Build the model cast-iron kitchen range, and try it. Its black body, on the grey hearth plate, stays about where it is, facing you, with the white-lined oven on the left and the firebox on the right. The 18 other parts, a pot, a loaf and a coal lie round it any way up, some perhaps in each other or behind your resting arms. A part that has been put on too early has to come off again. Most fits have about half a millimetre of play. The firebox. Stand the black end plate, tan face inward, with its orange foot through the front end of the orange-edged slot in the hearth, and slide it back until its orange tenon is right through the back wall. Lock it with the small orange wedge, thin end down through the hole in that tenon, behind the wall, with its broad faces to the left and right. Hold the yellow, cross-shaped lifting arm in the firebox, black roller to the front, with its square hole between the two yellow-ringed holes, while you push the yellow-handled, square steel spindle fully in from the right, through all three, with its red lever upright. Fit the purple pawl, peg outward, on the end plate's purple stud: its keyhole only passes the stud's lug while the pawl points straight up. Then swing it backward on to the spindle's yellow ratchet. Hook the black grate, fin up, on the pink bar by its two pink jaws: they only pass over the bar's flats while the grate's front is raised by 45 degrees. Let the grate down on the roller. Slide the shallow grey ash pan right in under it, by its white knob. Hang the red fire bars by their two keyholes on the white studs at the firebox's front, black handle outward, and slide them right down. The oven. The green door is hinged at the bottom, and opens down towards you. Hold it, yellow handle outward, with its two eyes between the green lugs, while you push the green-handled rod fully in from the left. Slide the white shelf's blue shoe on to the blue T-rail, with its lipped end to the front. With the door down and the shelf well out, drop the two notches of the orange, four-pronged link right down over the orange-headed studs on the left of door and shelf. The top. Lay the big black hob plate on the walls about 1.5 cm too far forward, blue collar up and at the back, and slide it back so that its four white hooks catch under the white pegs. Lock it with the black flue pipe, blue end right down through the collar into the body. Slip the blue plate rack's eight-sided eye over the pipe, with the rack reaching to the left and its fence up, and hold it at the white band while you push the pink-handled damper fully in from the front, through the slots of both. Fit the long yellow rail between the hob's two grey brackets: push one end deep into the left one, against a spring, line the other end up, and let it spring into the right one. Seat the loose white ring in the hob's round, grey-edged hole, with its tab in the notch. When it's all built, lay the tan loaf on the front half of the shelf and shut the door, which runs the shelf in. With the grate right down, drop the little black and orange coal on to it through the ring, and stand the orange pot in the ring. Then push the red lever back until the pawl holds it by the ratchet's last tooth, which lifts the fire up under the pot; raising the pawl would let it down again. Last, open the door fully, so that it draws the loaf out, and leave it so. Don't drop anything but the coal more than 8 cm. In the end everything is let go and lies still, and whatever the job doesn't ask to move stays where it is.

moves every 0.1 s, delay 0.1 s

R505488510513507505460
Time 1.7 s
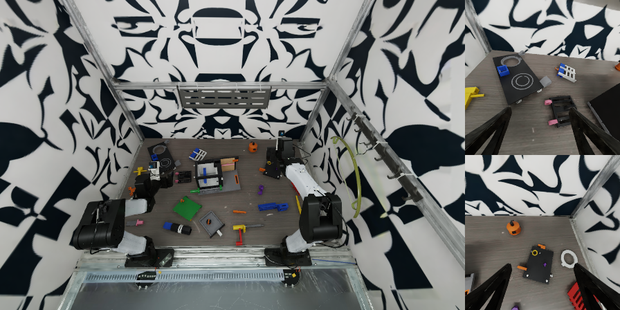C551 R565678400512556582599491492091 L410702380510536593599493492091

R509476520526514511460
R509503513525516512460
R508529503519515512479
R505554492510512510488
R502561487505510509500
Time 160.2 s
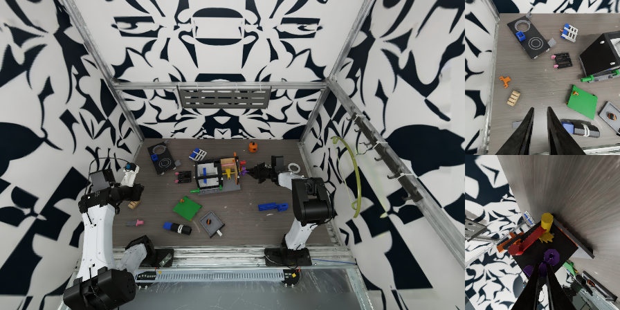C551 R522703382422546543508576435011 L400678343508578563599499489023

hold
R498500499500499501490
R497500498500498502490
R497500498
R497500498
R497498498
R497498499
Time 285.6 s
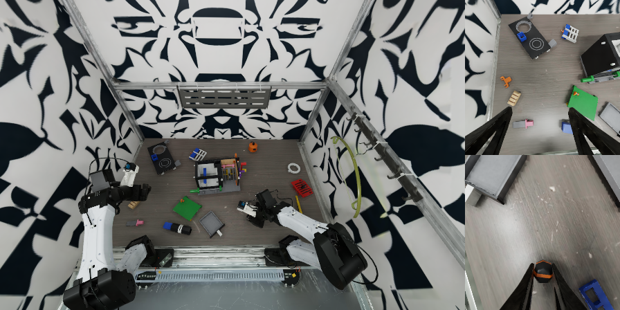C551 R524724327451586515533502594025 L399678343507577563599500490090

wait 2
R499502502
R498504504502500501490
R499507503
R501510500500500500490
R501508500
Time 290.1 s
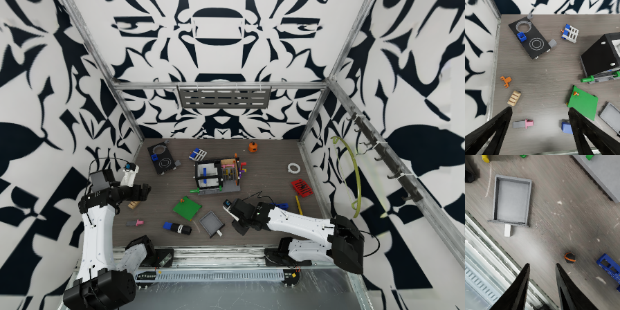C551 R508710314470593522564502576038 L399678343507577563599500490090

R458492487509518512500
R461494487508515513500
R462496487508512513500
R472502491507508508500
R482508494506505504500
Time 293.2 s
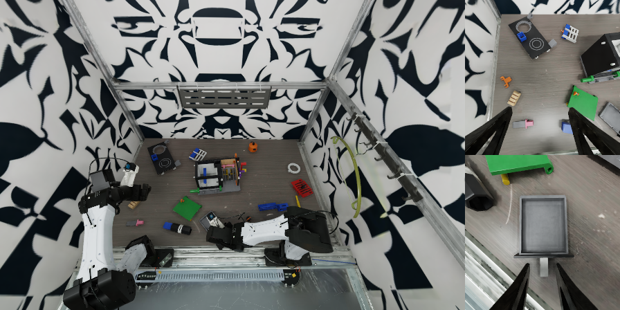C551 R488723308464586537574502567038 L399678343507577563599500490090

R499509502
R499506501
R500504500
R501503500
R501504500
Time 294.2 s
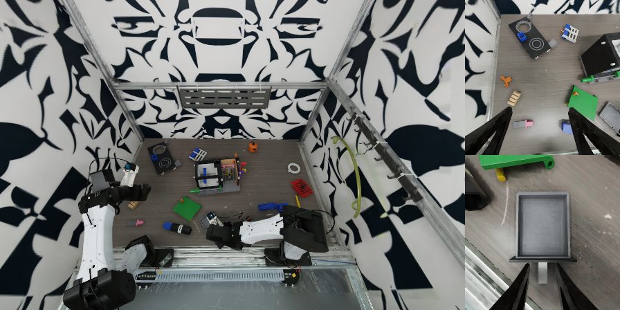C551 R487726309464586535574503567038 L399678343507577563599500490090

hold
R500500500500500499462
R500500500500500499462
R500500500501500500483
R500500500500500500490
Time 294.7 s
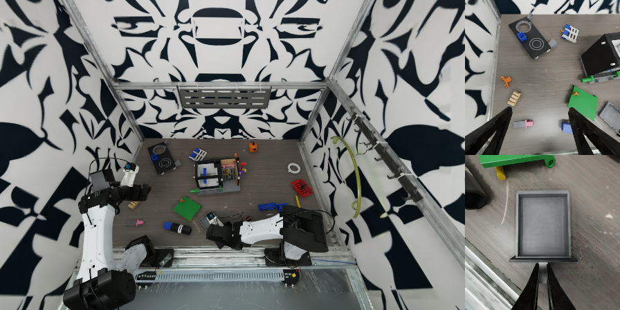C551 R487726309464587535574503568011 L399678343507577563599500490090

R500500500500500500490
R500500500500500500490
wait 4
R506492499500501497490
R512485499500501494490
R512479502500505496490
R512474506500510498490
R513475517500519502490
R513475527501527505490
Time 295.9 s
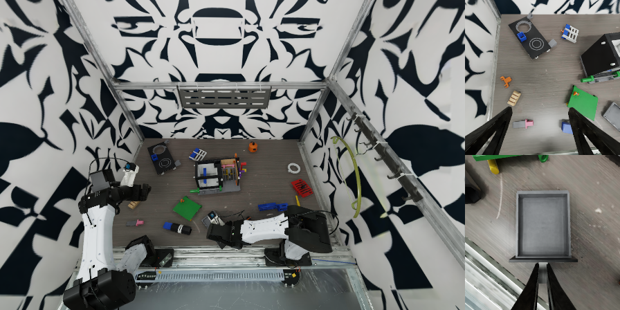C551 R491723309470589534576500565011 L399678343507577563599500490090

R519479539503532506490
R523483544503534505490
R523486542504532505490
R520487538504528505490
R514489532504522504490
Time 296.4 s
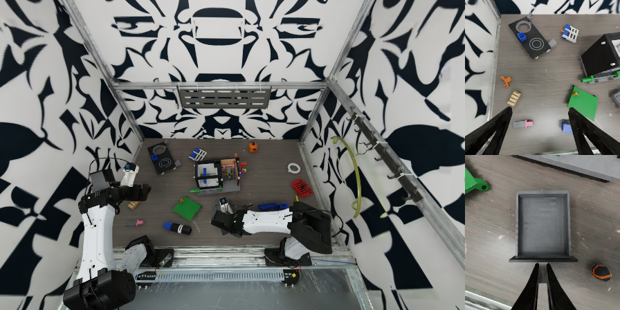C551 R500721322483589543594501535011 L399678343507577563599500490090

R511490529504518504490
R506491526504514503490
R504494523504510502490
R500495520504506501490
R497495519504502501490
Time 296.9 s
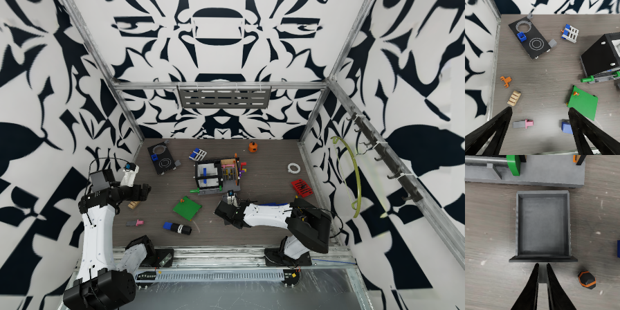C551 R505721330490588545598502517012 L399678343507577563599500490090

R496493522504503502490
R496491527504504502490
R495490522504504502490
R493490515504502503490
R492489515506502503490
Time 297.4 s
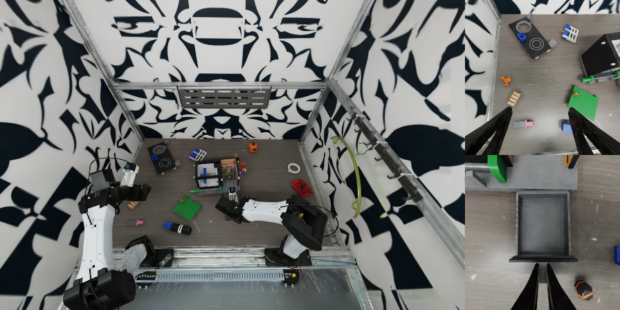C551 R507722334493589544599501514012 L399678343507577563599500490090

R492488515506502503490
R492488515506502504490
R492487515506502504490
R492487515506502504490
R492488514506502504490
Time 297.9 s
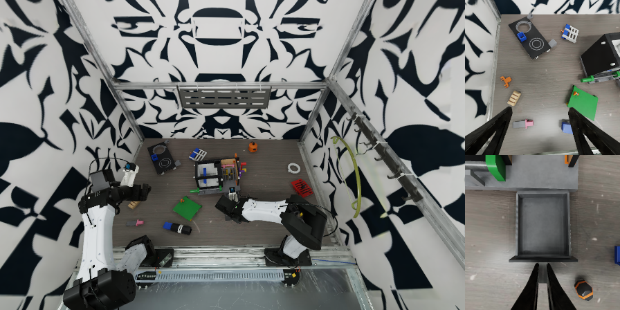C551 R507723334494590544599500513012 L399678343507577563599500490090

R492488514507502504490
R494490508507501503490
R495492502507501504490
R496493498507501504490
R497494496507502503490
R498494494506502503490
R501496492504502503490
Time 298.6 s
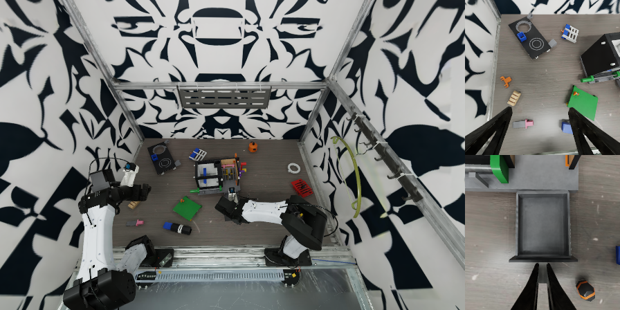C551 R506722334493588546599501513012 L399678343507577563599500490090

R504498489503502502490
R506500487
R506502486
R507501488
R507501491
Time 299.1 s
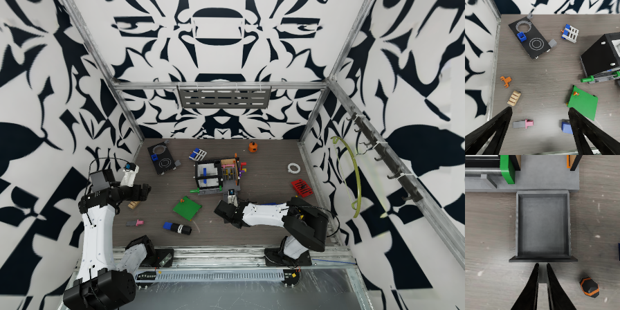C551 R505722332491587549599503513012 L399678343507577563599500490090

R506500493
R506500493
R506500493
R506500493
R506500494
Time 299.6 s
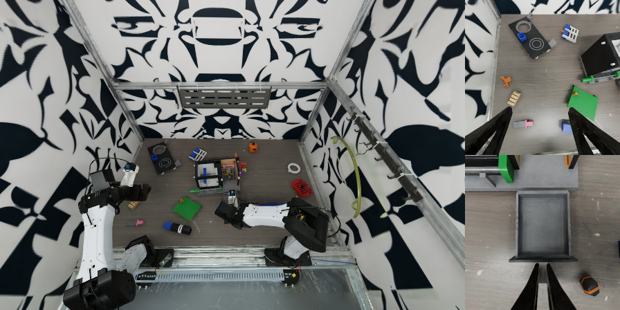C551 R505722331491586550599503512012 L399678343507577563599500490090

R505500496
R504501497
R503501498
R502501498
hold
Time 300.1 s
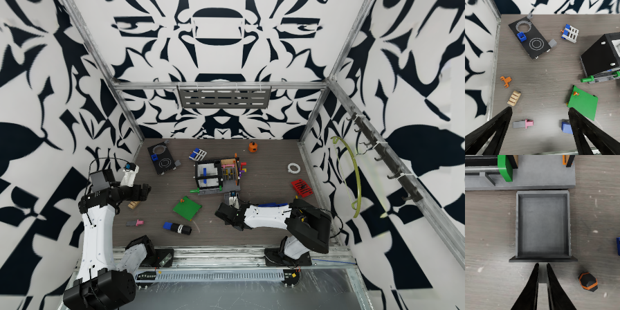C551 R506722330491586550599504512012 L399678343507577563599500490090

hold
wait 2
R498496504499498500490
R496492508
R493491512499497500490
R488490516500496501490
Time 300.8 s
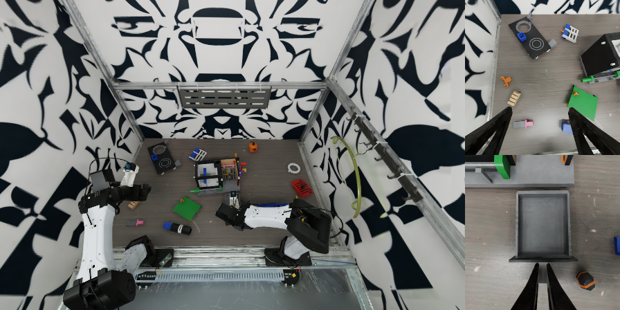C551 R507722330492587549599502512012 L399678343507577563599500490090

R489493521500498502490
R492497524499500501490
R493500518
R491501511
R490501505498497502490
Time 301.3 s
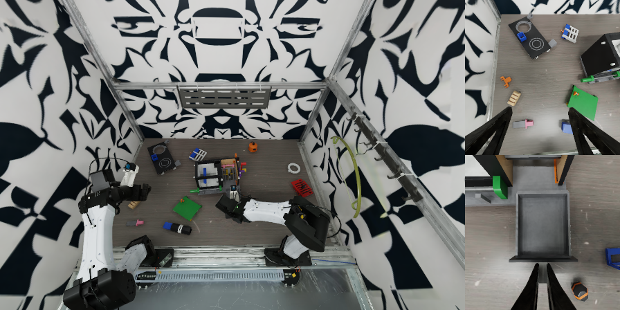C551 R507719337494586551600501509012 L399678343507577563599500490090

R490501504498497502490
R490500504498498502490
R489500504499498502490
R491500503
R495500502
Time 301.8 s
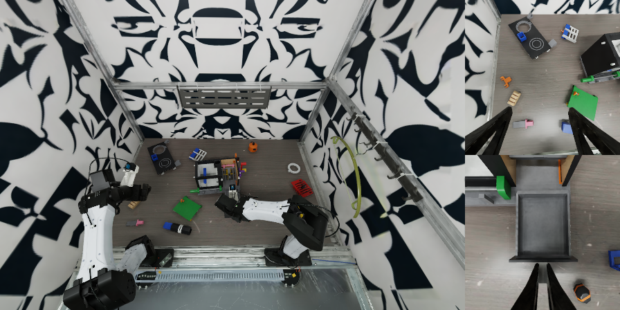C551 R506720337493587550599502511012 L399678343507577563599500490090

R498500501
hold
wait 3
R500501503
R500503506
R499504508501501501490
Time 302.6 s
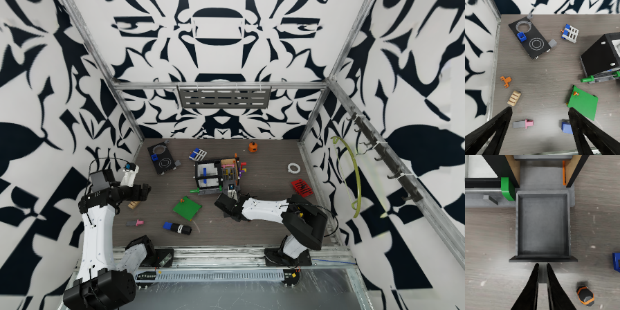C551 R505720338492587549599503512012 L399678343507577563599500490090

R499503506
R498501503
hold
hold
hold
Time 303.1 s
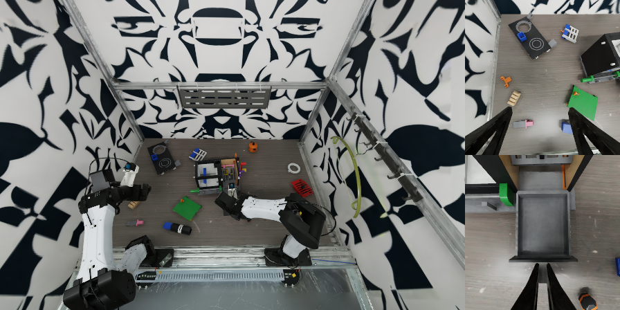C551 R504720340491586550599504511012 L399678343507577563599500490090

hold
R501501500
R501501500499499499490
hold
hold
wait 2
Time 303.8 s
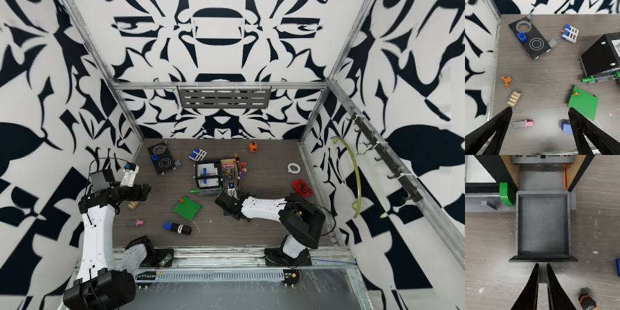C551 R504721340491586550599503512012 L399678343507577563599500490090

R500500503
R499500506499499500490
R498499508
R498500507500498500490
R497499506
R496499507
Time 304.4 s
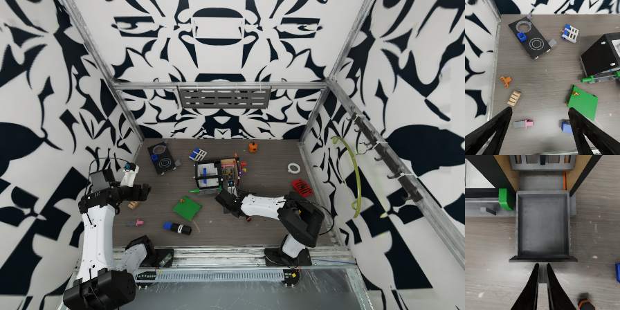C551 R504721343491587549599503512012 L399678343507577563599500490090

R496498509501499501490
R496498510
R496498508
R496498509
R496498509
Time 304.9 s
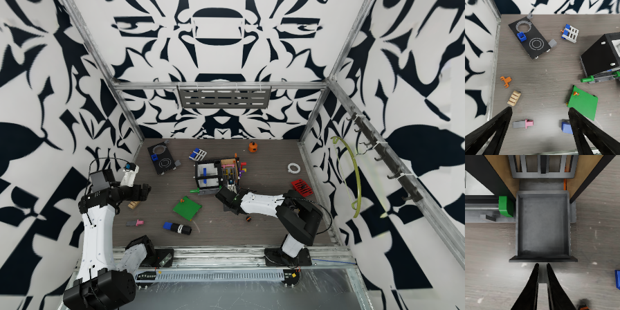C551 R504720345491587549599503513012 L399678343507577563599500490090

R495498510
R496498508
R496498508
R496498509
R495498511
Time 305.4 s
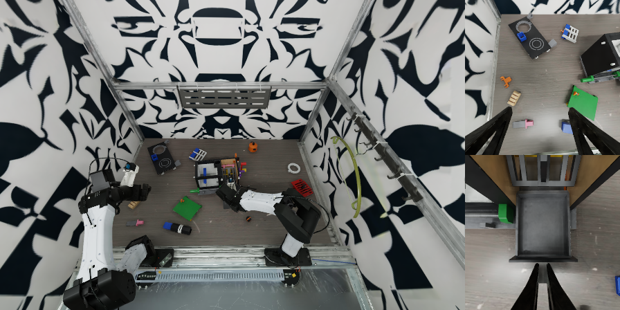C551 R504720348491587549599503513012 L399678343507577563599500490090

R495498509
R496498509
R496498509
R496498511
R496498509
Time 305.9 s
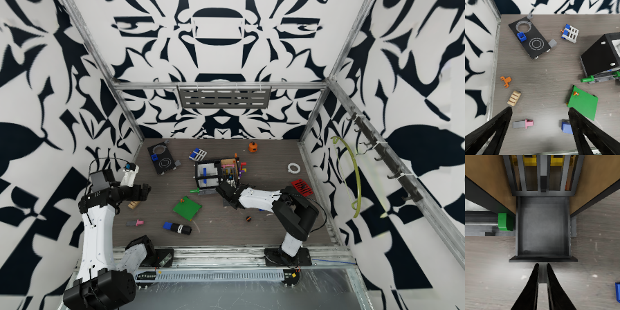C551 R503720352491587549599503513012 L399678343507577563599500490090

R496498509
R495498509
R495498510
R496498509
R496498509
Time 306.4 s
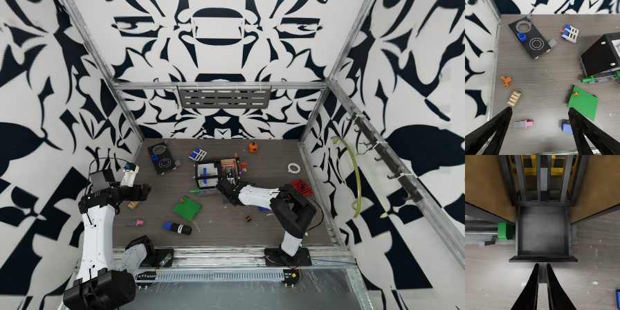C551 R503720355491587549599503513012 L399678343507577563599500490090

R496498510
R496498511
R496498509
R496498509
R496498509
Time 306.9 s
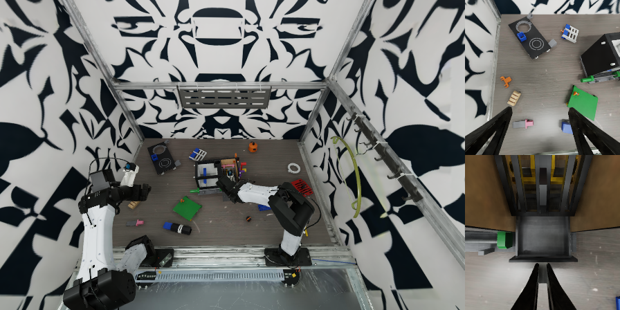C551 R502720358491587549599503513012 L399678343507577563599500490090

R496498511
R496499509
R496498509
R496499509
R496498510
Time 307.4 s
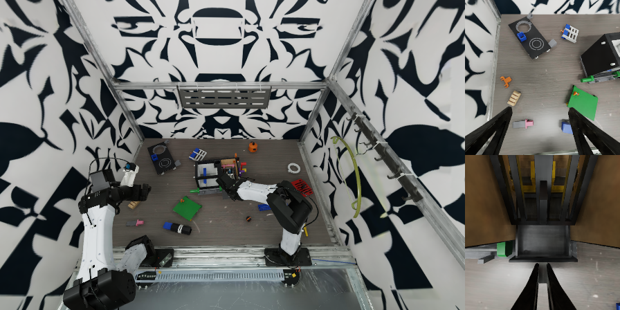C551 R502720361491587549599503513012 L399678343507577563599500490090

R497499509
R497499509
R496498509501501501490
R496498511
R497498510
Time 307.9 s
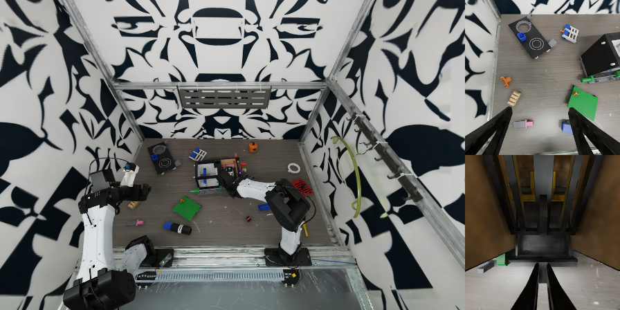C551 R502720364491587549599503513012 L399678343507577563599500490090

R498498509
R498499509
R498499509
R498499508501500500490
R498498508
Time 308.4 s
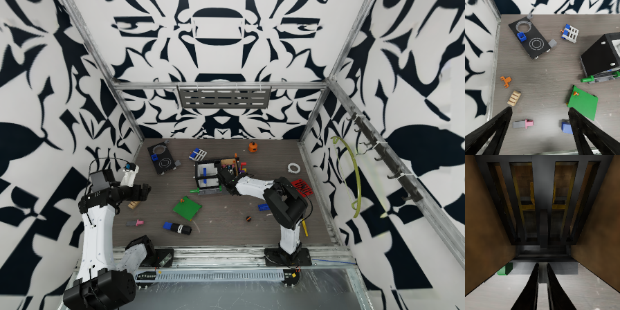C551 R501720366491587549599503512012 L399678343507577563599500490090

R500500500500500500490
hold
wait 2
R500500500500500500514
R500500500500500500514
R500500500500500500512
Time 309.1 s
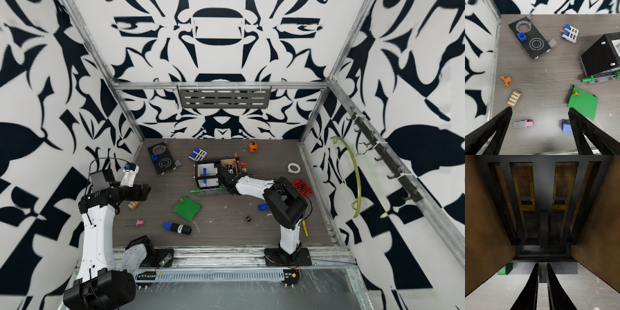C551 R501720366491587549599503512018 L399678343507577563599500490090

hold
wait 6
R507494488497501497506
R514487475494502494506
R518475468494502493500
R518462466496503494500
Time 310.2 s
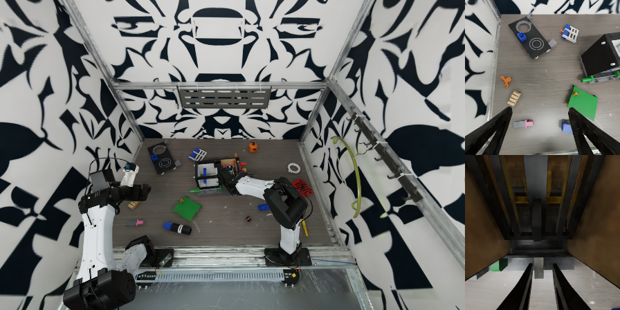C551 R504720363495589545599500512029 L399678343507577563599500490090

R524457472498505495500
R533461479498507494500
R546478488496511493500
R553490495495514492500
R557501500494516492500
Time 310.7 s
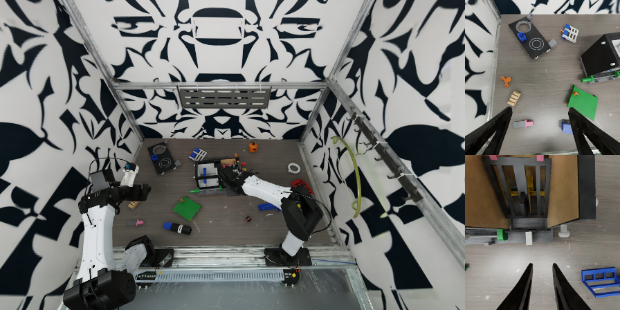C551 R511708357500590543600497508029 L399678343507577563599500490090

R555507500494515492500
R555512498493516493500
R558516498493517493500
R566519500492521494500
R572522502492524495500
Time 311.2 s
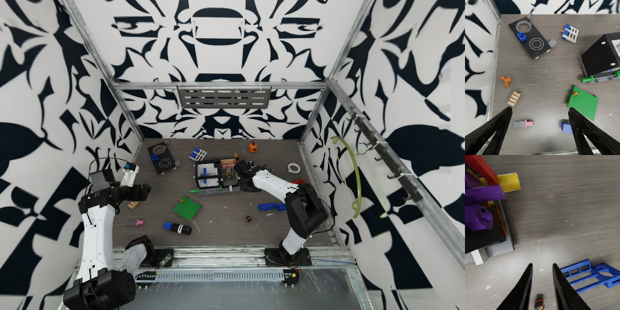C551 R532711361514593535599491486029 L399678343507577563599500490090

R578523502492529498500
R580524501493531500500
R578518501497533502500
R574512502500534504500
R571503503504534505500
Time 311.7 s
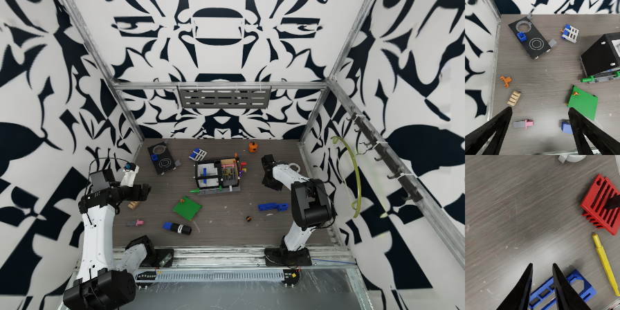C551 R565717365526594521585488448029 L399678343507577563599500490090

R569496505506534505500
R559488508509530504500
R550484510510526503500
R538486507509520503500
R530488506508517502500
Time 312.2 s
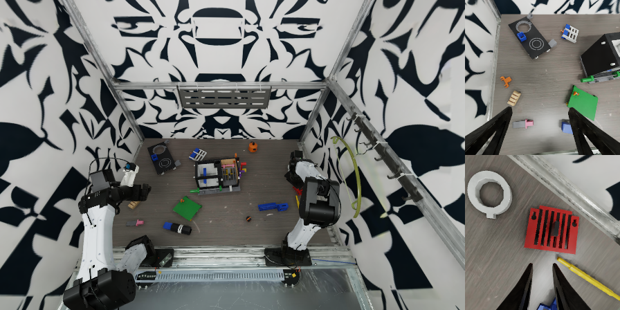C551 R593714367531593518557497418029 L399678343507577563599500490090

R523493503506513502500
R519496501504510502500
R511499500502507501500
R504501500501504501500
hold
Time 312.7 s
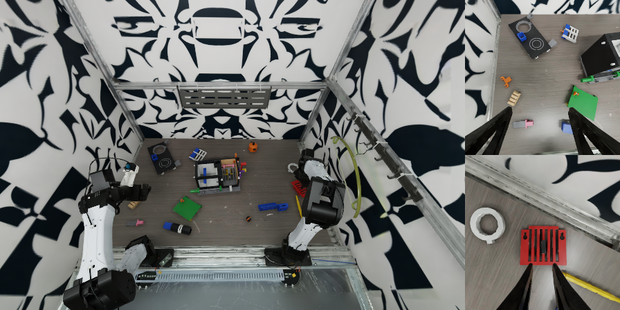C551 R602711368533593519545502411029 L399678343507577563599500490090

hold
R498501501
R498501500
hold
hold
hold
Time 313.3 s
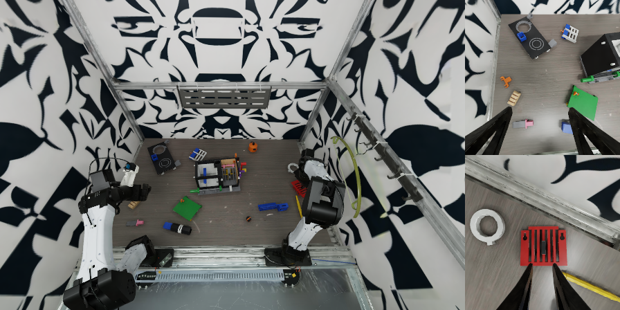C551 R602711368533593519544503410029 L399678343507577563599500490090

R503508505500498502500
R507516509500496504500
R506515509500496503500
R508516506499497502500
R507513504499497501500
